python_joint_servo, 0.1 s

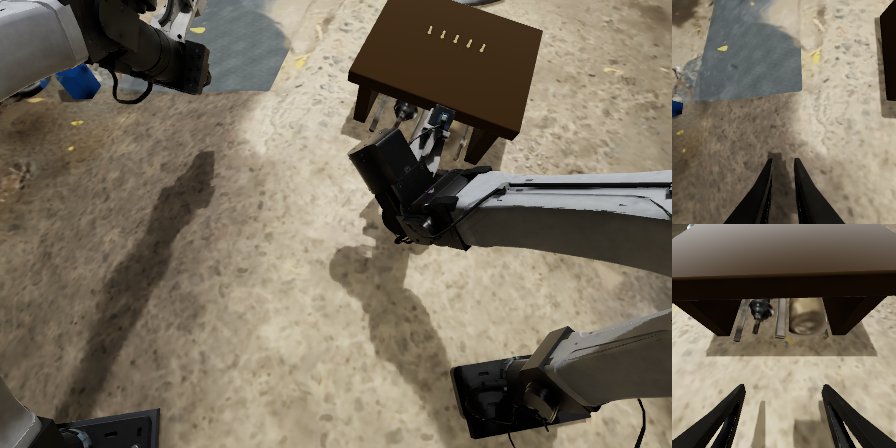R joints 35 96 43 -5 47 52, 353 -212 261, 72 -38 -58, -50 -86 -5, 81. L joints -19 122 103 -36 3 4, 518 125 319, 52 -23 -82, -41 -91 0, 23. Camera 58 -2 745, 38 -12 -92, -14 -99 7
right.servo_j([0.613, 1.677, 0.759, -0.092, 0.813, 0.915])
right.gripper.move(0.081)
left.servo_j([-0.325, 2.129, 1.794, -0.633, 0.057, 0.073])
left.gripper.move(0.023)

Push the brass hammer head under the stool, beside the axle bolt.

right.servo_j([0.615, 1.651, 0.775, -0.181, 0.826, 0.906])
right.gripper.move(0.082)
left.gripper.move(0.024)
